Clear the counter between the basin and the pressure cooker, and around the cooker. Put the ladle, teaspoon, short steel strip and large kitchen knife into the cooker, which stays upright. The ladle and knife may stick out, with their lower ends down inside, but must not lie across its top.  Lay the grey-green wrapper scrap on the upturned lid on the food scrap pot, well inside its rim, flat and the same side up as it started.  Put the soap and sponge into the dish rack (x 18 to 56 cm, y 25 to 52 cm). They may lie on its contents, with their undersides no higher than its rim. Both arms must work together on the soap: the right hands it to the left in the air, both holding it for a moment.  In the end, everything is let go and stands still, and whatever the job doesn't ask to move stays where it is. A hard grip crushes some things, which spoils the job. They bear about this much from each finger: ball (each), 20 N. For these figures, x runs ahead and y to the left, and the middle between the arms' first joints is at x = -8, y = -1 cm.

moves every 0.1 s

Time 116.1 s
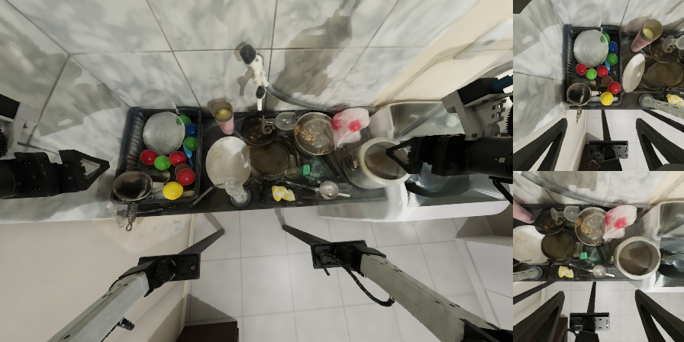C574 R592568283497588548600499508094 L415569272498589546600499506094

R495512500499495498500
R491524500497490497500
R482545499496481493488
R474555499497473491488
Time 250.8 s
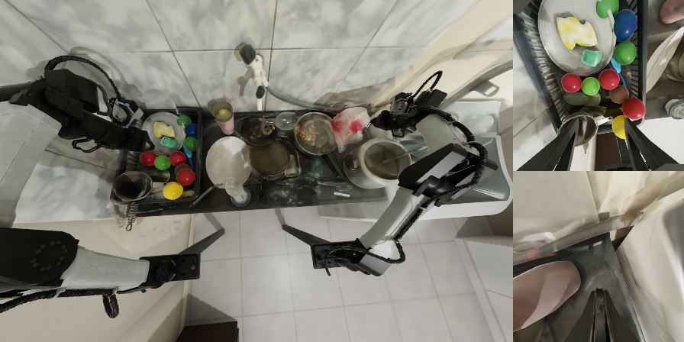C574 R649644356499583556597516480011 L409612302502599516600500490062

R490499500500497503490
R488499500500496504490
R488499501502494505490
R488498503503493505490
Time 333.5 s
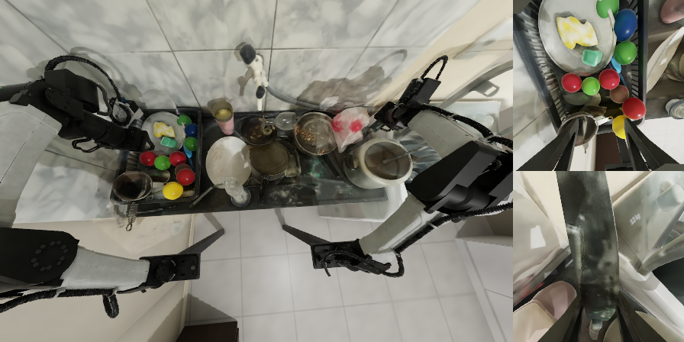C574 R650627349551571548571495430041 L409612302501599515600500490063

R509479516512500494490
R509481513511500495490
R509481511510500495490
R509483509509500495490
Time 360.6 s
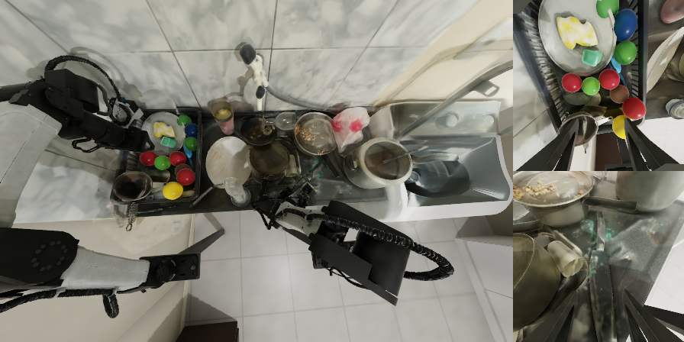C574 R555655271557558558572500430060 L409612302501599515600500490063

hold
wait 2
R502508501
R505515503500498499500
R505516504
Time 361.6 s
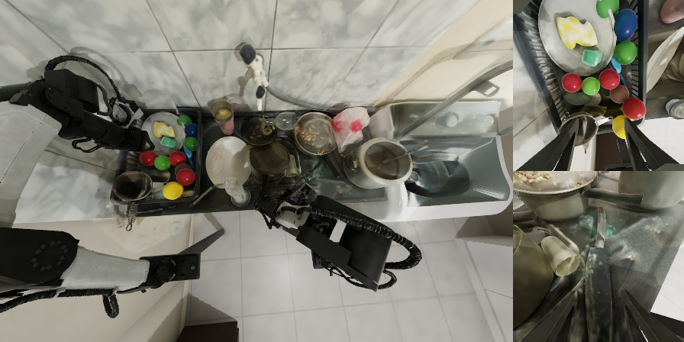C574 R557661272557557560574497433060 L409612302501599515600500490063

R502511506502500502500
R501510505502500503500
R501510504
R502510503
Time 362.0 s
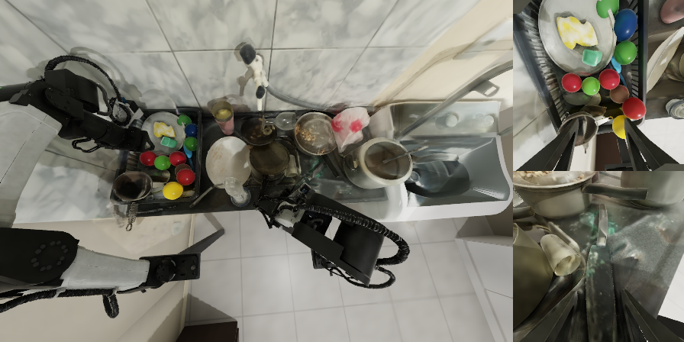C574 R557663272556557561574498433060 L409612302501599515600500490063

R502510503
R502510503
R502508503
R502506503
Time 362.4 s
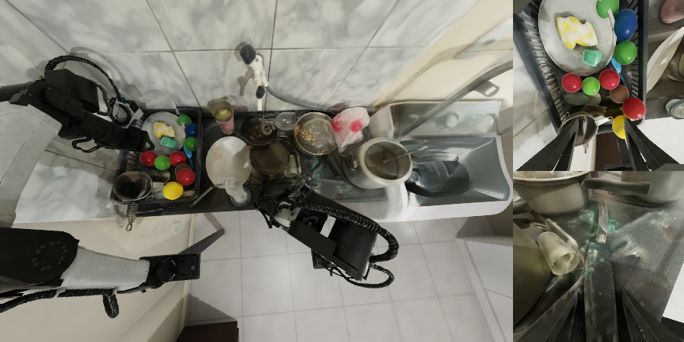C574 R557665272556557561574498433060 L409612302501599515600500490063

R501504504
R502504503
R502504503
R502504503
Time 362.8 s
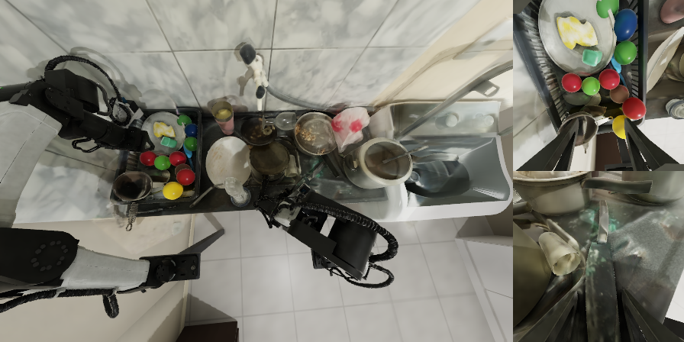C574 R557665273555557561574499433060 L409612302501599515600500490063

R502503502
R502503500
R501503499
R500503499
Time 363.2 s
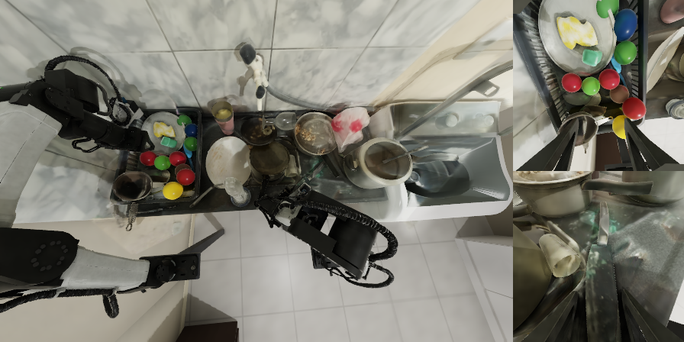C574 R557666273555556562574500433060 L409612302501599515600500490063

R500503499
R500503499
R500502499
R500503498
R500502498
R500502498
R500502498
R500502498499500501460
R500502498499500501460
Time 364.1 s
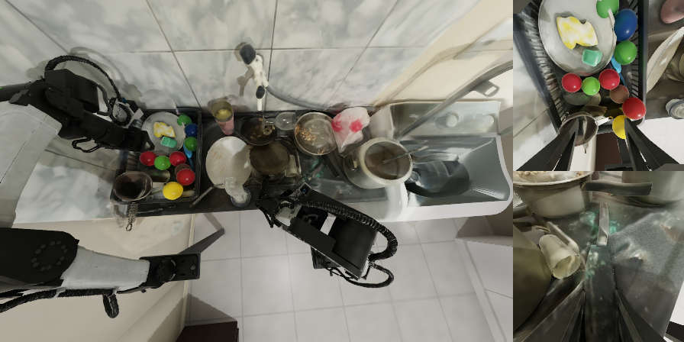C574 R558665273555556562574500433040 L409612302501599515600500490063

R499503498498500501460
R499502498498500501461
R499502498498500501461
R499502498498500501461
R499502498
R499502498
R500497494495500500490
R502492490491500499490
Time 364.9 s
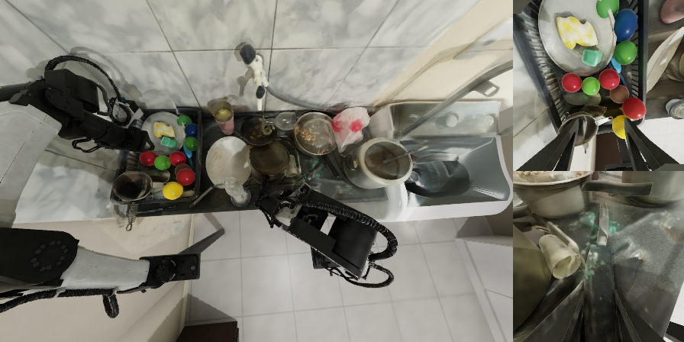C574 R558665273555556562575500433040 L409612302501599515600500490063

R500484486488500501490
R498476482485501503490
R494470480486501505490
R491467480487501505490
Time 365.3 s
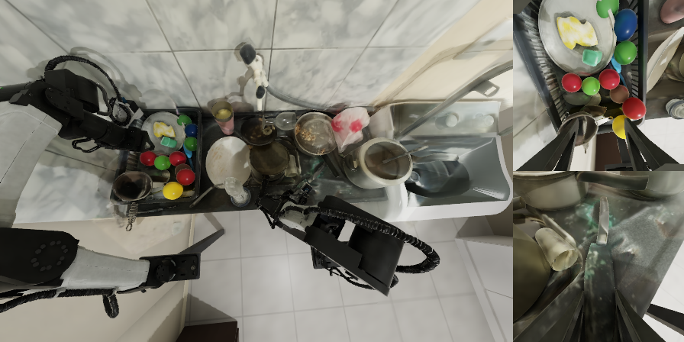C574 R556662270552566554573497432040 L409612302501599515600500490063

R492466481488500504490
R492464481489499503490
R490461484491498503490
R490458488492498503490
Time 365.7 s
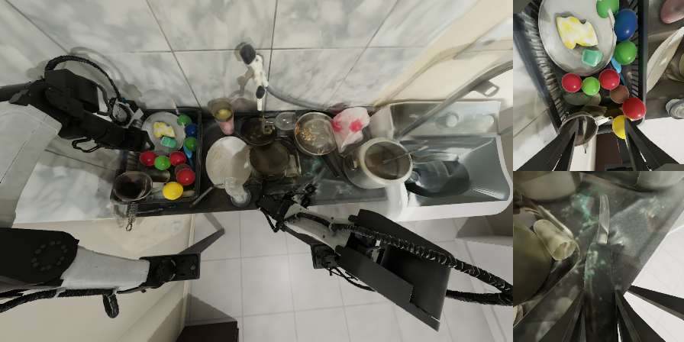C574 R554655264548576544573494431040 L409612302501599515600500490063

R490456493494497502490
R492453496496497501490
R495451499498496501490
R498449502500496500490
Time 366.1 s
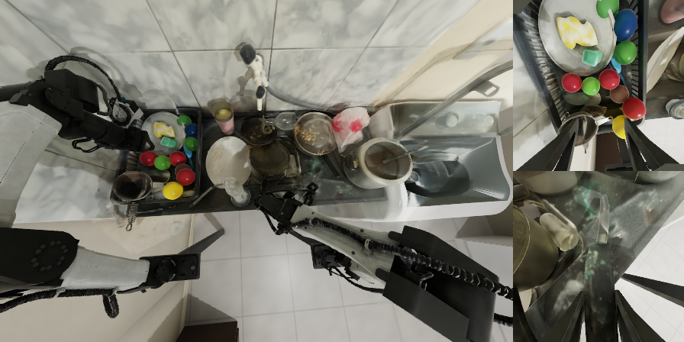C574 R550647262541583538573495432040 L409612302501599515600500490063

R497452507503497501490
R496456512506498502490
R498465512507499500490
R502471510507499498490
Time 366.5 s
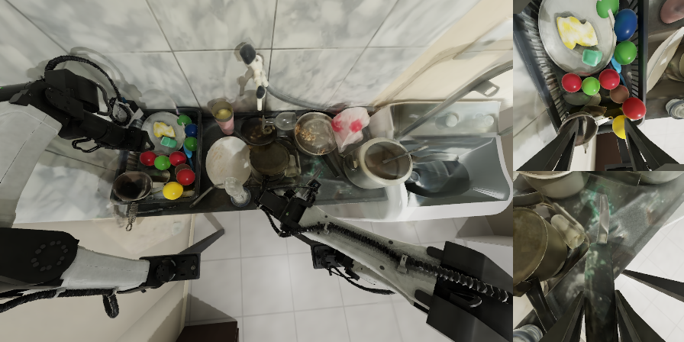C574 R548641263537585538574498433040 L409612302501599515600500490063

R503474508506499497490
R503475508506499497490
R503475509507499497490
R502475510507499498490
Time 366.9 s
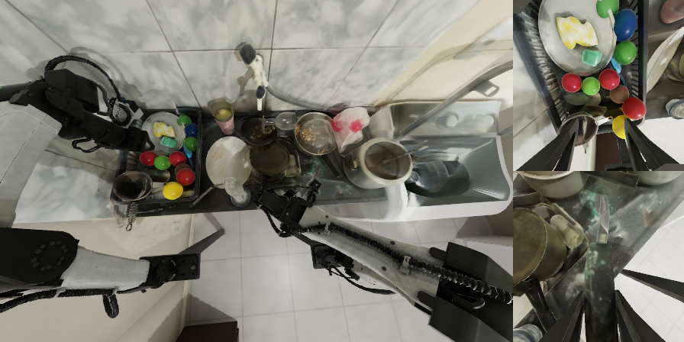C574 R548640263537585537574498433040 L409612302501599515600500490063

R502477509507499498490
R505483508506499496490
R506490506505499495490
R506496504503499496490
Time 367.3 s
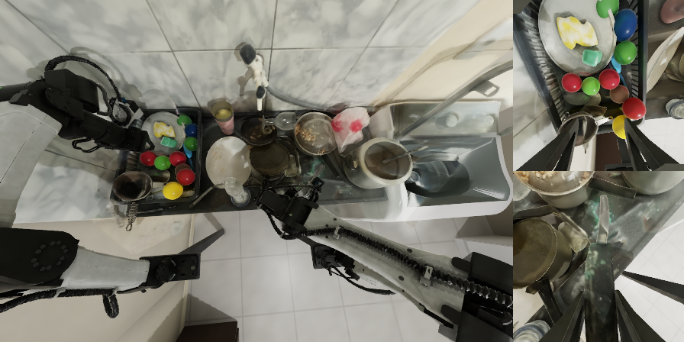C574 R548636264537583541574500433040 L409612302501599515600500490063

R503498503502499498490
hold
hold
hold
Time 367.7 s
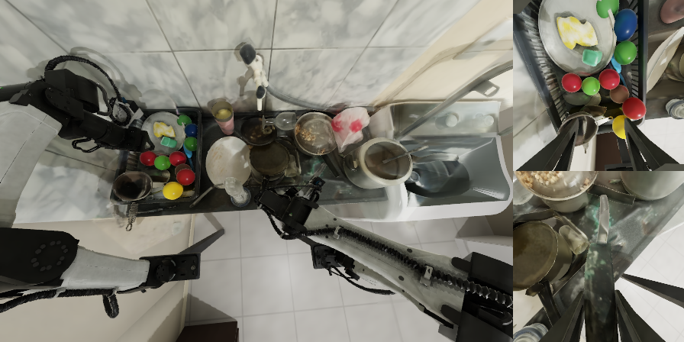C574 R549635265539582542575499434040 L409612302501599515600500490063

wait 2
R501496499500499499490
R503491498500498497490
R504487500500497497490
R505484503501497497490
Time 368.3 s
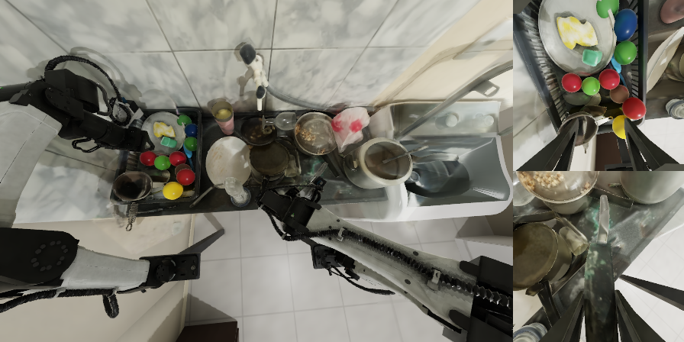C574 R550633265539581543576498435040 L409612302501599515600500490063

R506485508502499498490
R508486512502501499490
R511491516
R511494517500502500490
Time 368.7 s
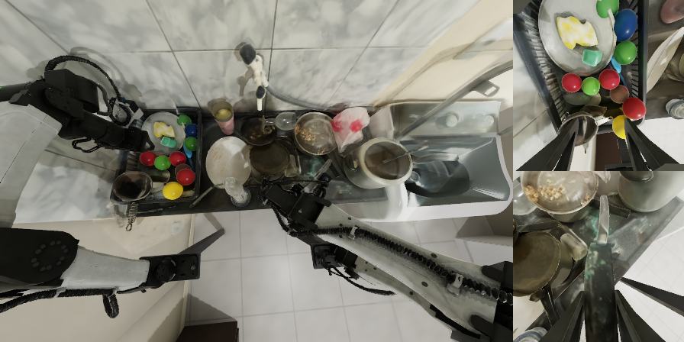C574 R553630268541580543575498434040 L409612302501599515600500490063

R509496517498501501490
R505497517497500503490
R502496514497500506490
R500496511496499508490
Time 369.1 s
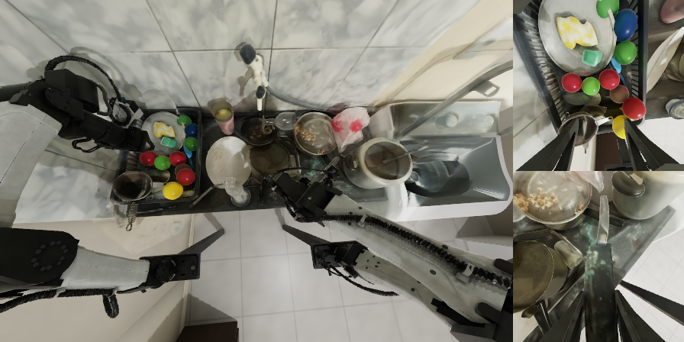C574 R559629272544581540573494432040 L409612302501599515600500490063

R498495507496499510490
R497495505495499511490
R496496504496499511490
R496496503496499511490
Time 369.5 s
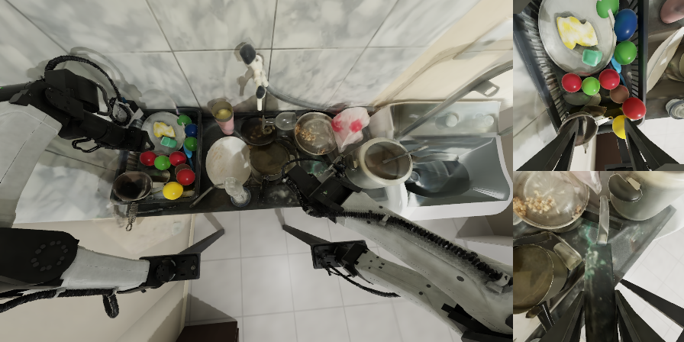C574 R563626273540584537572495431040 L409612302501599515600500490063

R497497502496499511490
R497498502496499510490
R498500502496499509490
R498502502496499508490
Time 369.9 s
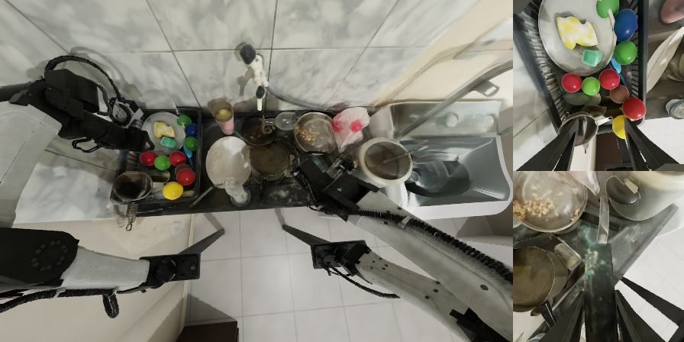C574 R565625274537586535572497431040 L409612302501599515600500490063

R498503502497499508490
R498504502497499508490
R498504502497498508490
R497506502497498508490
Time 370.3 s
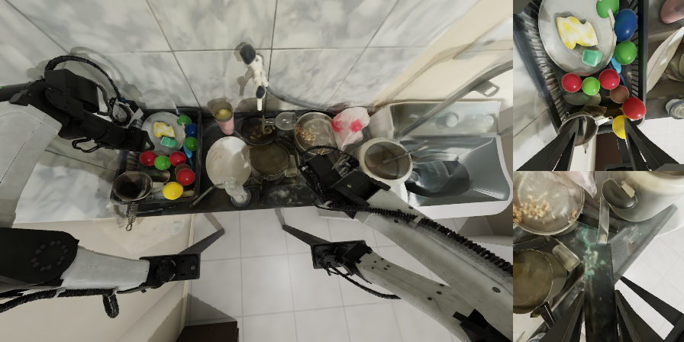C574 R568624275536587533572497430040 L409612302501599515600500490063

R496507502497498508490
R495507502498498508490
R495507502498498508490
R495507503499498508490
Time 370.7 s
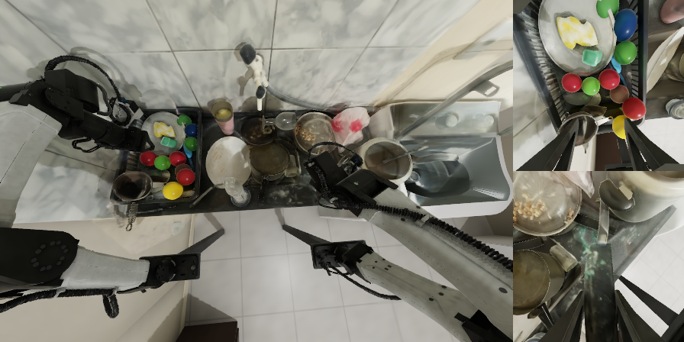C574 R571624275535589531572496431040 L409612302501599515600500490063

R495507504500499508490
R496507504500501508490
R493506504501500508490
R491506504501500508490
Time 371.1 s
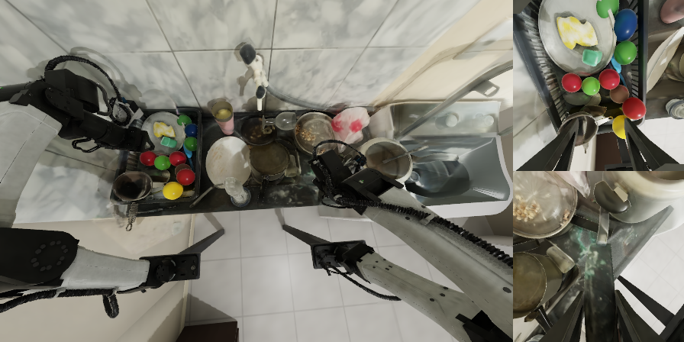C574 R573624275535589529571495430040 L409612302501599515600500490063

R488506504502499508490
R488506505502499508490
R488506505502500507490
R488506505502500507490
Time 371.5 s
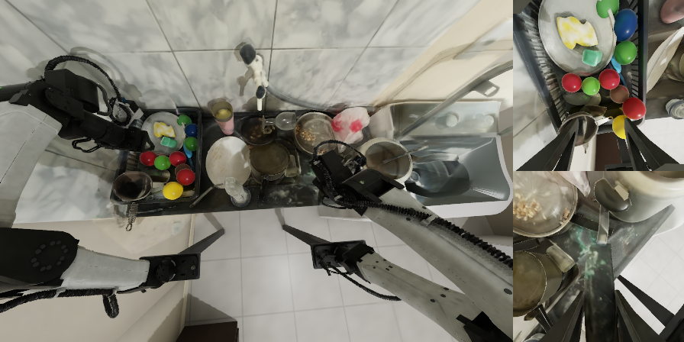C574 R572624275534590529572496430040 L409612302501599515600500490063

R489505505501500507490
R492504504501500505490
R494502503501500503490
R498502501
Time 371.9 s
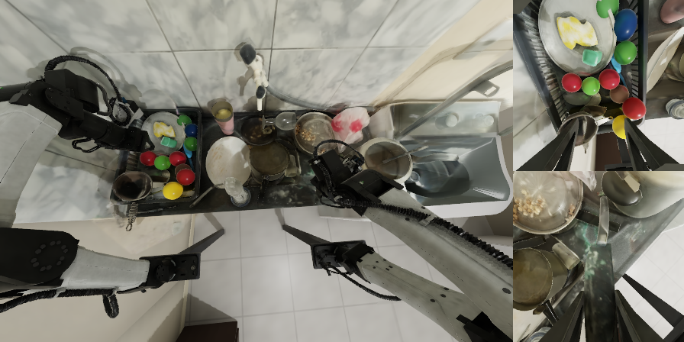C574 R570625276529591530572500431040 L409612302501599515600500490063

hold
hold
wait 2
R501500502499498500490
R502501505499496501490
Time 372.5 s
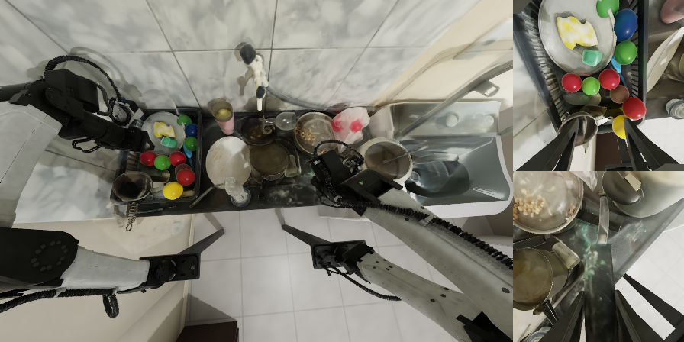C574 R570625276528591530572500431040 L409612302501599515600500490063

R503501506499496501490
R505501506499496501490
R505502505499496501490
R505502505499496501490
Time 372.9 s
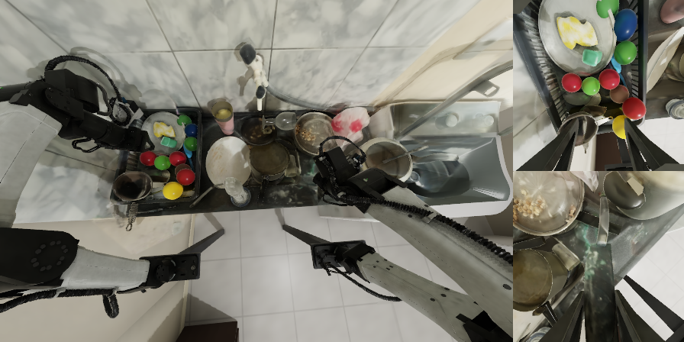C574 R572626277527592530573500432040 L409612302501599515600500490063

R505502505499496501490
R504502505500496501490
R504502505500496501490
R504502505500496502490
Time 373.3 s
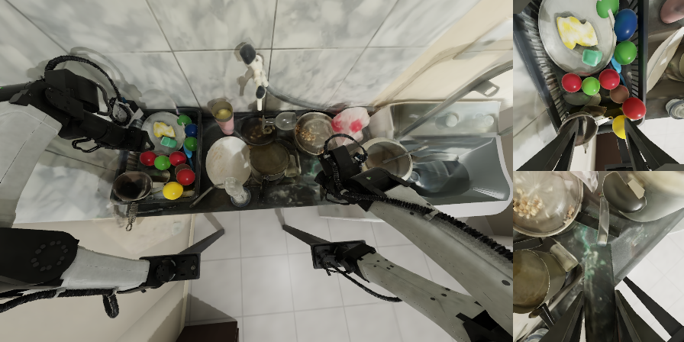C574 R574627278526592529575500433040 L409612302501599515600500490063

R504501506500496502490
R503501507501496502490
R503501507501495501490
R503501507501495501490
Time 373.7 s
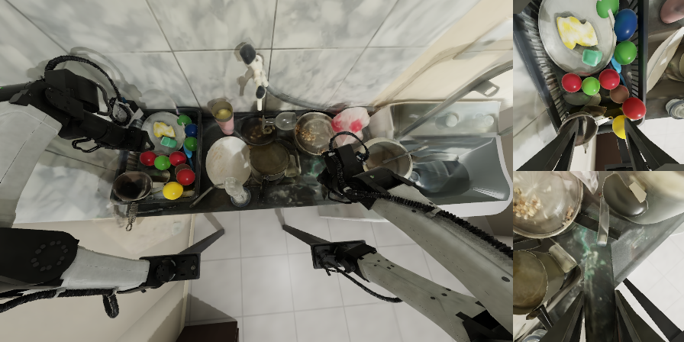C574 R576628279525592529576500435040 L409612302501599515600500490063

R503501507501496501490
R503501507501496501490
R503502507501496501490
R503503507501496501490
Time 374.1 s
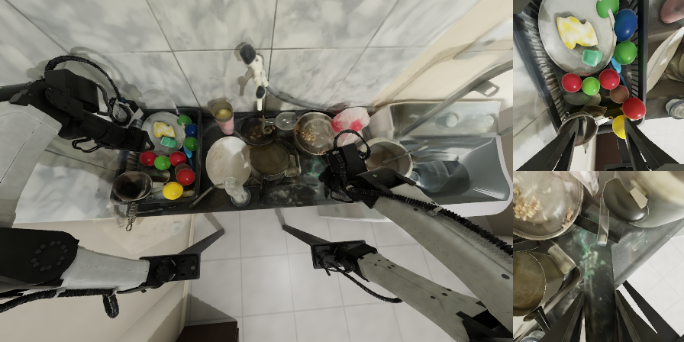C574 R578629280524592529577500436040 L409612302501599515600500490063

R503503507501496501490
R503503508501496501490
R503503508502497501490
R503504508502497501490
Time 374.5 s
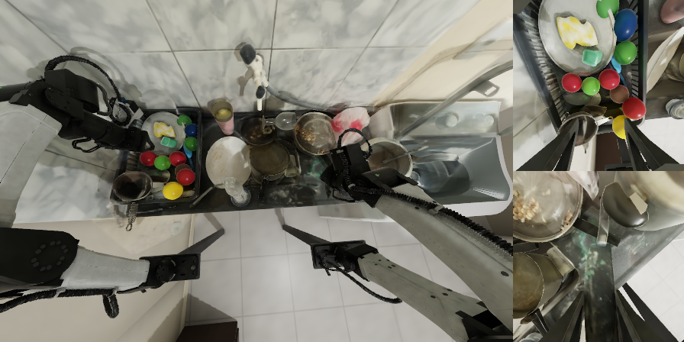C574 R580629281524592530578500437040 L409612302501599515600500490063

R503504508502497501490
R502504509502497501490
R502504510502497500490
R502505510502497500490
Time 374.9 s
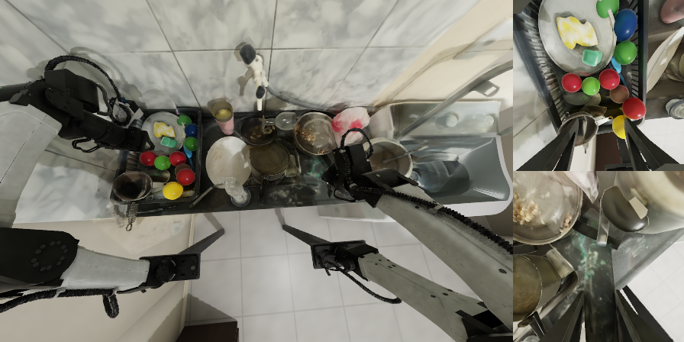C574 R581630282524592531579501438040 L409612302501599515600500490063

R502506509502497500490
R503507509
R503508509
R502508510502498500490
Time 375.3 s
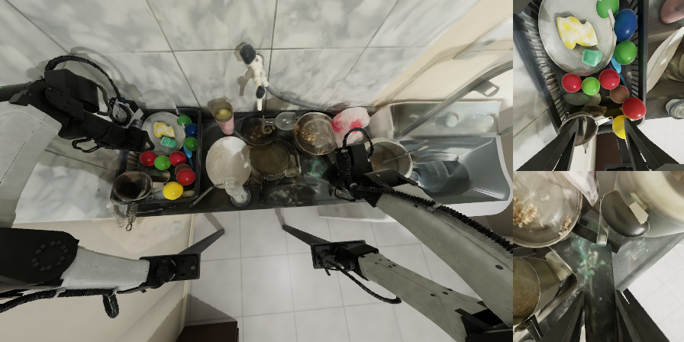C574 R583631283524592532579501439040 L409612302501599515600500490063

R501508510
R501507510502499500490
R502507511
R502507512503500499490
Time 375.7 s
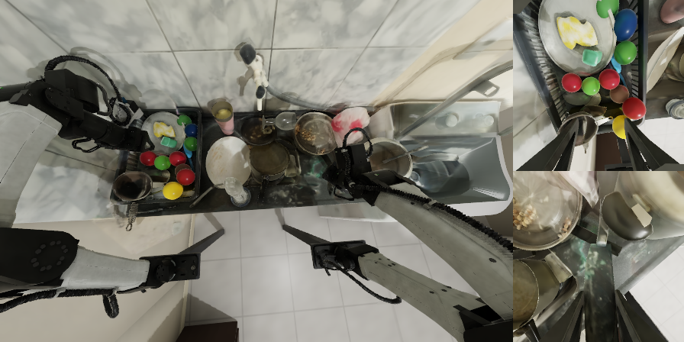C574 R583633285524591533579501439040 L409612302501599515600500490063

R503508512503500499490
R503508511503500499490
R504507512503501499490
R504506513503501499490
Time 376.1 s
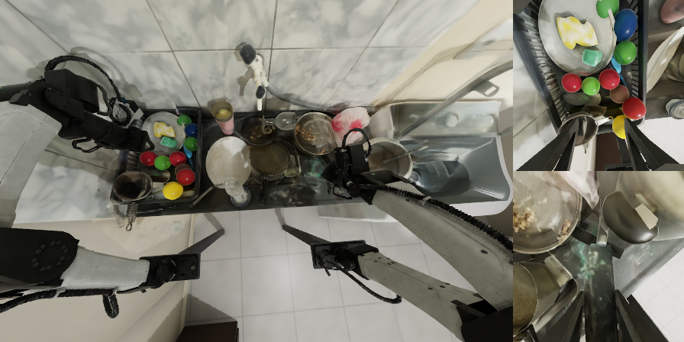C574 R584635286524591534578502438040 L409612302501599515600500490063

R505506514504501499490
R505506514504502498490
R505506514504502498490
R506507514504502498490
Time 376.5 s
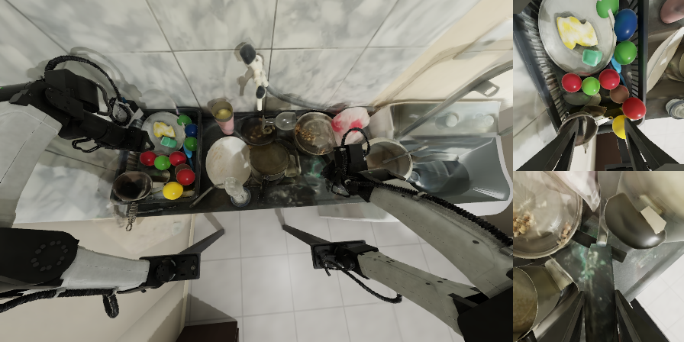C574 R584637288525590535578503437040 L409612302501599515600500490063

R507508511503503498490
R508509508501503498490
R507507506501502497490
R506504506501501497490
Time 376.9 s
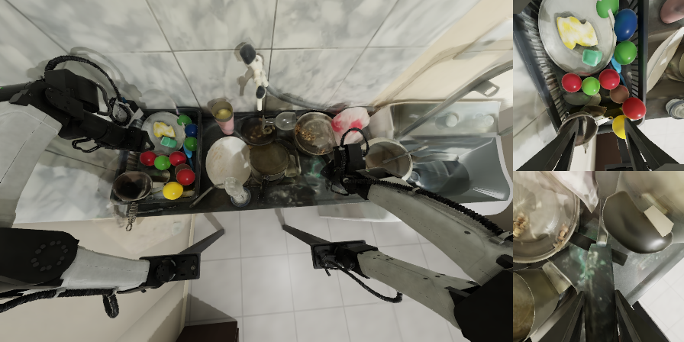C574 R585639289525590534577503436040 L409612302501599515600500490063

R505502506
R504502505
R505502505501501498490
R505502505
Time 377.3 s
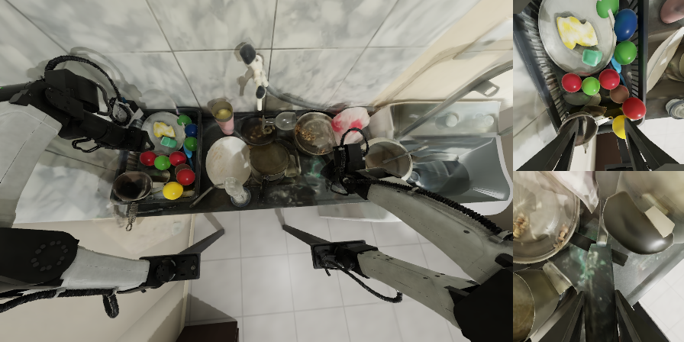C574 R586639289525590534577503436040 L409612302501599515600500490063

R504501505
R503500504
R501498504
R500498503
